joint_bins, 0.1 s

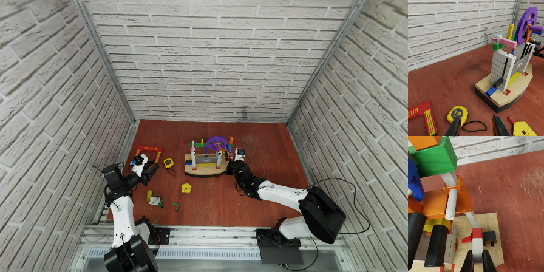R joints 42 82 36 15 28 28, 342 -105 129, 87 15 -47, 7 -98 -19, 10. L joints 32 52 29 -12 68 33, 267 286 209, 75 -63 -22, -64 -77 1, 34. Camera -107 56 915, 62 -1 -79, 1 -100 2

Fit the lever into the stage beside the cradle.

123 127 121 138 118 135 13 128 128 128 128 128 128 91
